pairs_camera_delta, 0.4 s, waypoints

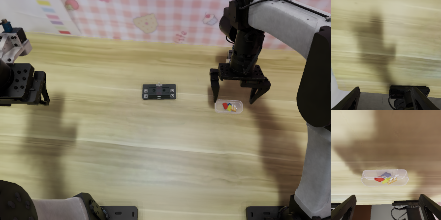R 184 -31 628, -1 75 66, 100 6 -4, 95. L -284 -19 474, 0 37 93, 100 0 1, 75. Camera 622, 0 -37 -93

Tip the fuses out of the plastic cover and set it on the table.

R: position x=-4 y=+12 z=+28 rotation rx=-1.3 ry=-0.6 rz=-0.8 | L: position x=+0 y=+0 z=+0 grip=+1
